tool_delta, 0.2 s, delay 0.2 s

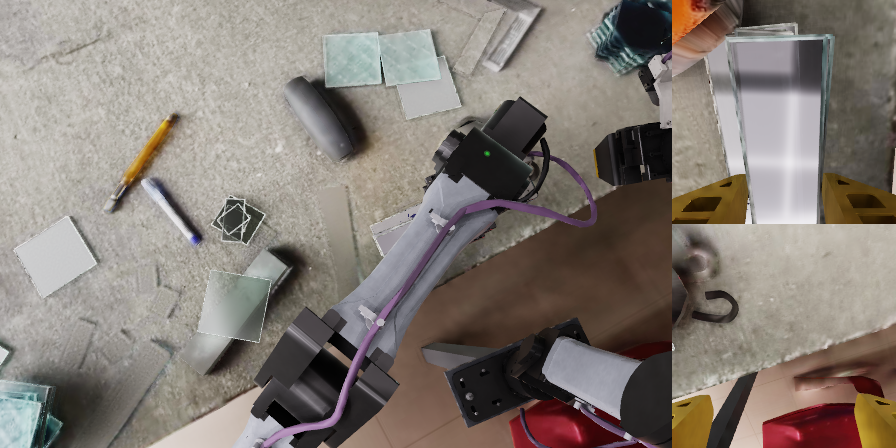R 375 607 214, -4 97 24, 99 0 16, 70. L 166 703 161, 13 99 4, 37 -1 -93, 33. Camera 755, 0 98 21, 100 0 0

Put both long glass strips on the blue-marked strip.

R500500500500500500501 L499489521500497503467
